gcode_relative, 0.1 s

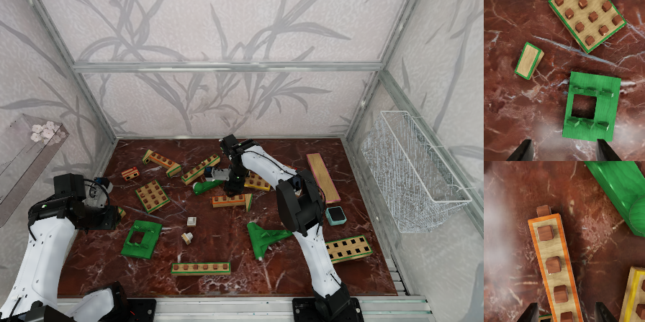R 392 -12 82, 3 26 -96, 99 -12 -1, 43. L 230 355 171, 42 0 -91, 0 -100 0, 49. Camera -130 -57 876, 64 0 -77, 0 -100 -1

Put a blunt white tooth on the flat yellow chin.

T1 G91 G1 X-7.6 Y9.7 Z0.8 A-0.1 B0.1 C0.6 S42.3
T2 G91 G1 X0.0 Y0.0 Z0.0 A0.0 B0.0 C0.0 S49.4
